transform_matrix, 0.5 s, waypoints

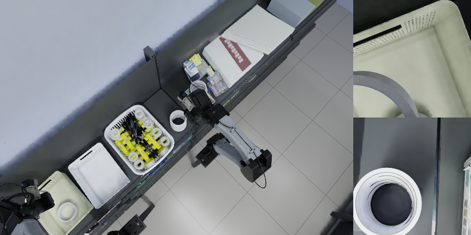R 221 -314 158, 51 7 -86, 6 -100 -4, 30. L 361 416 137, 37 -10 -92, -30 -95 -1, 8. Camera 23 -47 1083, 22 -21 -95, -68 -73 0
right matrix: 0.860 0.065 0.507 0.221 0.033 -0.997 0.071 -0.314 0.510 -0.044 -0.859 0.158; gripper: 0.030
left matrix: 0.879 -0.297 0.373 0.361 -0.278 -0.955 -0.105 0.416 0.387 -0.011 -0.922 0.137; gripper: 0.008

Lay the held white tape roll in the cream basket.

right matrix: 0.873 0.085 0.481 0.215 0.069 -0.996 0.050 -0.320 0.484 -0.011 -0.875 0.145
left matrix: 0.893 -0.286 0.347 0.352 -0.264 -0.958 -0.110 0.419 0.364 0.007 -0.931 0.127; gripper: 0.000
